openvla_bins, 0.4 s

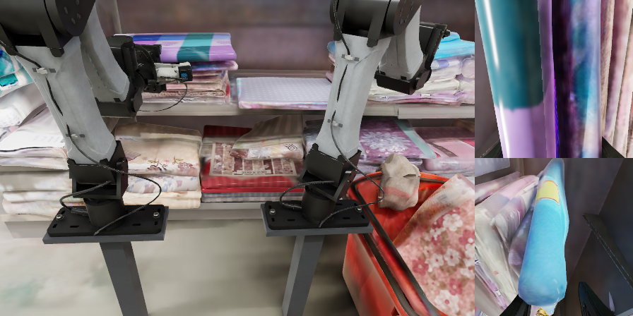R 414 -272 781, 17 -49 85, -10 -87 -49, 48. L -202 -254 755, 20 -60 77, 0 79 61, 65. Camera 319, 3 -84 -54

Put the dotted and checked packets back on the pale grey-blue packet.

128 127 127 129 128 128 0 128 128 128 128 128 128 178
